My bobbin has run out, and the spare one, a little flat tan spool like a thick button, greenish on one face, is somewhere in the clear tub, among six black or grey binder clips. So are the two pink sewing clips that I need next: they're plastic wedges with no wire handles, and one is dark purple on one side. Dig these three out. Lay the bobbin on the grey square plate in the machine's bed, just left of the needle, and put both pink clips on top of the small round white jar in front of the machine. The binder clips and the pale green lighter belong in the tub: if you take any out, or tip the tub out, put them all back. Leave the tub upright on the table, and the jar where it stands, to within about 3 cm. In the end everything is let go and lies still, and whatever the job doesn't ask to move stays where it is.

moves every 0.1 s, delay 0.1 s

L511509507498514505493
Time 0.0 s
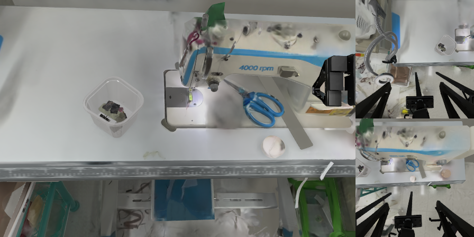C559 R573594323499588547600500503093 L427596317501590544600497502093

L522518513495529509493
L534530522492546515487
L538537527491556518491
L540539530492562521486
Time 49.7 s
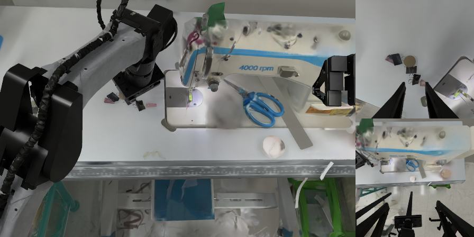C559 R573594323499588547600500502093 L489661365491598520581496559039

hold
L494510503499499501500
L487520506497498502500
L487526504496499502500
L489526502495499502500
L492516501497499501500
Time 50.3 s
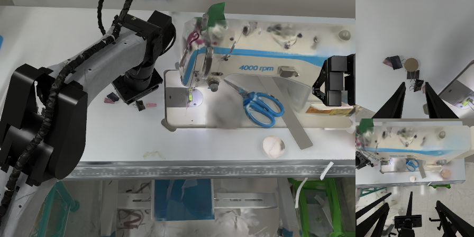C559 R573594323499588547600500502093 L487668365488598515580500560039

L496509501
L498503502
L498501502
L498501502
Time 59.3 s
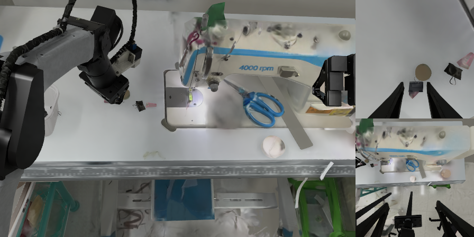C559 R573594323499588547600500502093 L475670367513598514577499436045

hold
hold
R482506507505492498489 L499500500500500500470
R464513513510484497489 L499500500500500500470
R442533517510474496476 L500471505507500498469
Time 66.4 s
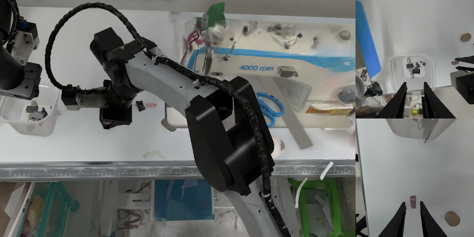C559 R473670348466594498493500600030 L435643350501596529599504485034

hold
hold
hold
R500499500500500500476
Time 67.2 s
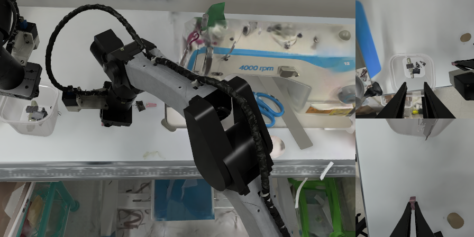C559 R473670348466594497494501600009 L435643350501596529599504485034

hold
R497470504506500504500
R494441509511500509500
R502427507513502510500
R510418505513503510500
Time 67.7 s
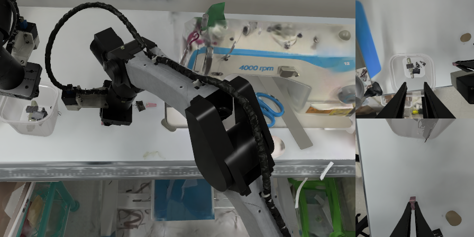C559 R473667348465594499494499600009 L435643350501596529599504485034

R528437497508505506500
R542462492503508502500
R559484486497510498500
R565490485496511497500
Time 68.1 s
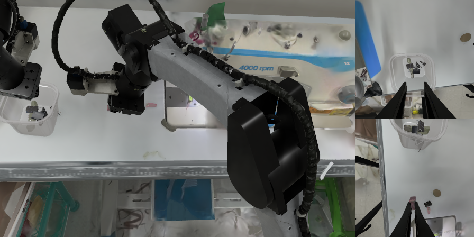C559 R484651344463593504499495600009 L435643350501596529599504485034

R565484488500511500500
R564478489503510502500
R573477489505510502500
R580479491506510502500
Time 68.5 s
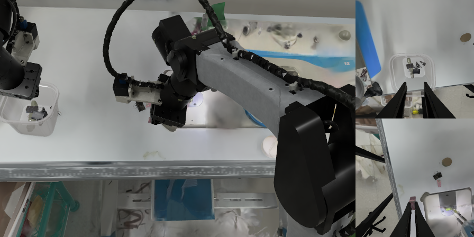C559 R507649339466594504513500599009 L435643350501596529599504485034

R589488489504510501500
R593495489503510501500
R592502489501509500500
R591505489500508500500
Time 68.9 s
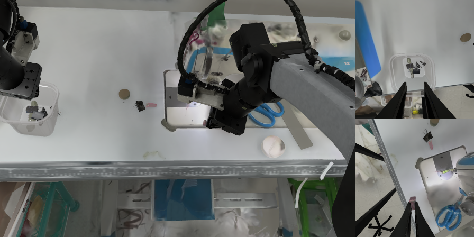C559 R539648336468594510531500595009 L435643350501596529599504485034

R586505491502507500500
R582504493503507501500
R557507493503503501500
R533510495502500501500
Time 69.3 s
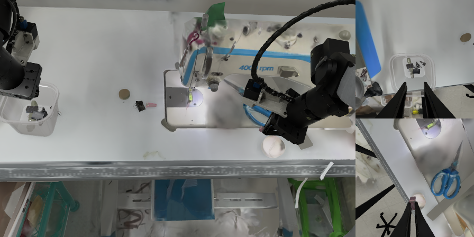C559 R569650336470594516546499589009 L435643350501596529599504485034

R512512496500497501500 L522498508501518504500
R504511497500497501500 L544496515502535509500
R502507497 L570502521503551511511
R502503497 L582505524504559510511
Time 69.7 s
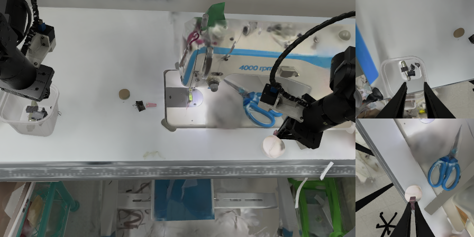C559 R572653335470594515544500590009 L447645352504596528591508459039

R501502498 L579512524508554499507
R500502497 L575517524512547487500
R500502497 L567521522512540479500
R500502497 L564523520512537476500
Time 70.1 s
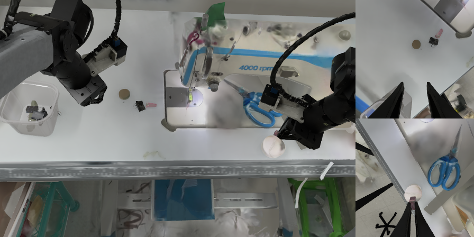C559 R572654335470594515544500590009 L471652357524594526561507421045

L550522514508528481500
L537518508505520486500
L524508505503512491500
R500498501 L516502505503508493500
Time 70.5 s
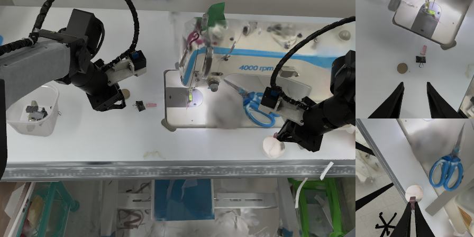C559 R572654334469594514544501590009 L482661359542588522543502410045

R500498500 L511498504503505495500
R500498500 L509497504502504496500
R500498500 L507496503502503497500
R500497500 L506496503502502498500
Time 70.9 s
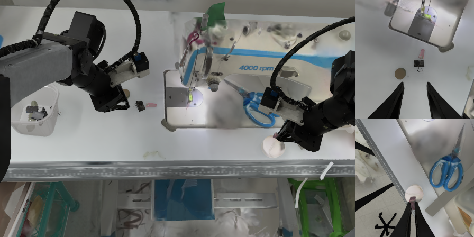C559 R572655334469594515543500590009 L483662360544587521541501409045

R500497500 L506496503502502498500
R500498500 L506496503502502498500
L505496503
L503497503
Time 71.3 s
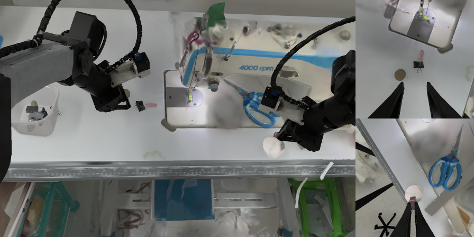C559 R572654334469594515543500590009 L484661360546586521539502408045

L502497503
L501498503
L501498502
hold
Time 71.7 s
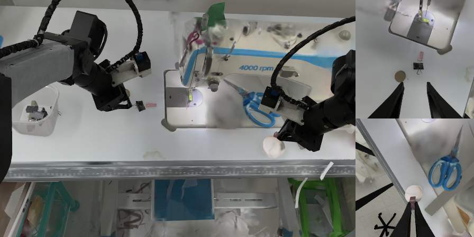C559 R572654334469594515543500590009 L484661360546586521539502408045

hold
hold
R498506497 L515501505500501499500
R497513493 L531503510500503499500
R496518495 L527512507498502499500
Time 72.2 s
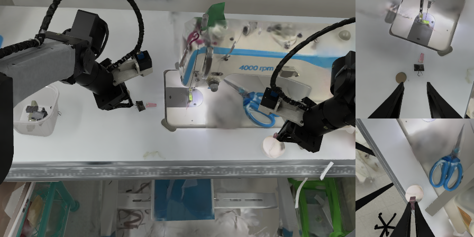C559 R571656333469594514543501590009 L488661362547585522537504407045

R496519501 L515520498495500500500
R498516507 L499525492492498501500
R499516507 L492524494492497502500
R499514506 L492519495494497502500
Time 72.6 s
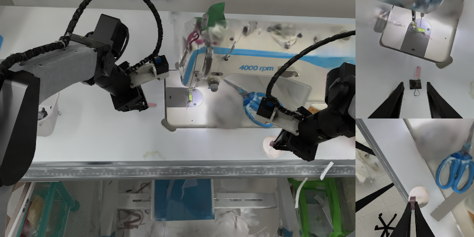C559 R571660332469594516544499590009 L494667362548586517533500406045

R499513504 L492513497495497501500
R498511503 L493505498497497501500
R498510501 L493503498497497501500
R497510500497501501500 L493503498497497501500
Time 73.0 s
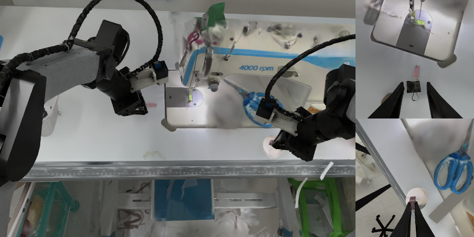C559 R571661333470594518544497590009 L494669361547587515533499406045

R497509500497501501500 L493503498497497501500
R497509500497500501500 L493503498497497501500
R498508500 L494503499498497501500
R499504500 L495503499
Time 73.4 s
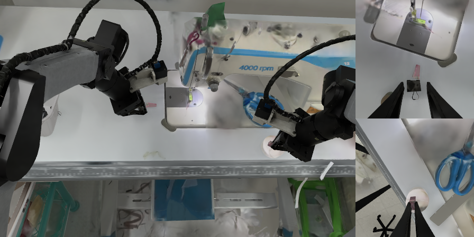C559 R571663333469594515544500590009 L493669361547587515535497406045

L497502498
L498502498
L498502498
L498502498
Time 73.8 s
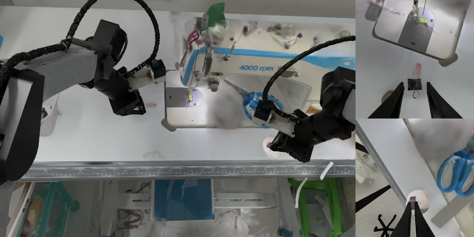C559 R571664333469594515544500590009 L493669361547587515536497407045

L498502498
L499502498
L499501499
hold
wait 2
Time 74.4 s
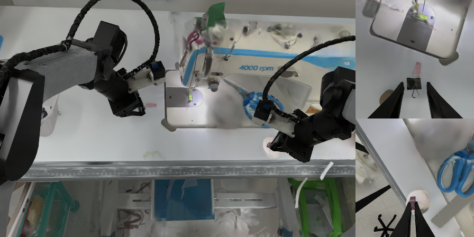C559 R571664333469594515544500590009 L492670361546588515536497407045

R500499501500500500508 L500499500500501499470
R500499501500500500508 L500499500500501499470
R500499501500500500506 L500499500500501499484
L501499500500500499491
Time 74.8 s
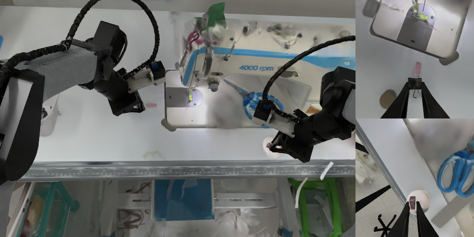C559 R571664333469594515544500590016 L492670361546588515537497407025

L501499500500500499491
L501499500500500499491
R501475505509500497500 L501473504506500498490
R502450509517501495500 L502447508511500497490
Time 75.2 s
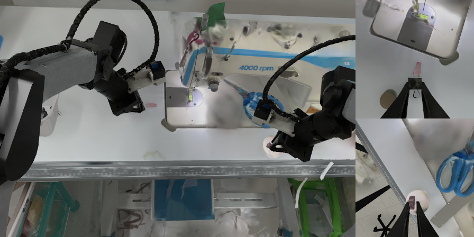C559 R571663333469594516544499590016 L492670361546588515537497407025

R496439509520501492500 L493431507514497500490
R489440506519501491500 L484420507515494503490
R460474493505498488506 L452437494507485516490
R437504482493497486506 L423462481497477528490
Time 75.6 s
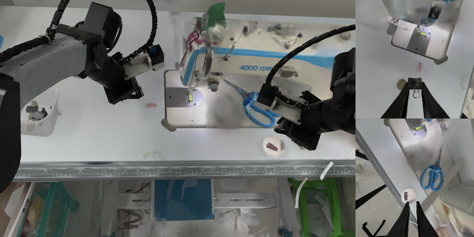C559 R565644337475590535540477589018 L489650362544586527540509409025

R420512481490495484508 L407481473490472533490
R421506484492497483506 L404488470487471534490
R429500501497498482506 L407489471485473523490
R433495519502498481500 L411486474484475512490
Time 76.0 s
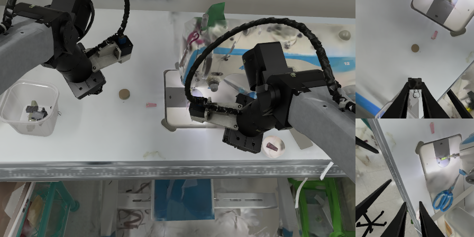C559 R532647331483596521520483596027 L462648355511597522559512420025

R447499529505498482500 L415487482487475504490
R461503532506498483500 L421491487489477501490
R476506532506498484500 L452515494493486500490
R482506533505497484500 L480537501496495498490
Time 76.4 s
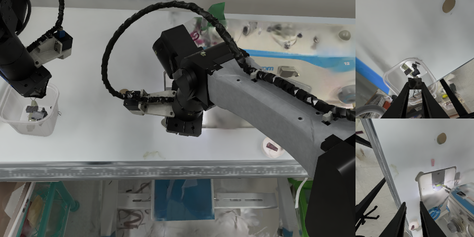C559 R511647339494597523508478597028 L434646351504599513579505438025

R485507532505497486500 L500549498495500498490
R485507530504496487500 L507550495494502497490
R489508528503496488500 L506534499497501498490
R492509528503496489500 L505521504
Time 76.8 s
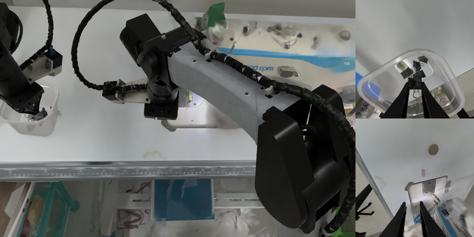C559 R503650350501597526503474597028 L433660349506600506579499439025

R496510526502496490500 L504516502
R497510524502496490500 L503515499
R498509522502496490500 L503509499498501500514
R498509521502497491500 L503508497498501500509
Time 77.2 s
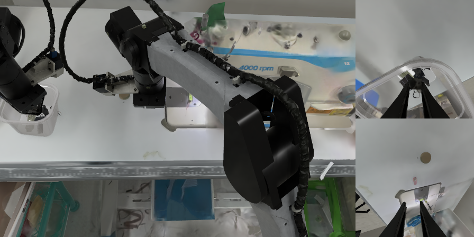C559 R498653358506596527498473596028 L433662350507599508579500439027

R500508518502497491500 L503484500504501501506
R500507517502497491500 L502459505511501502500
R503511512500497491500 L502445505516501502500
R505515508499497491500 L502434505519501502500
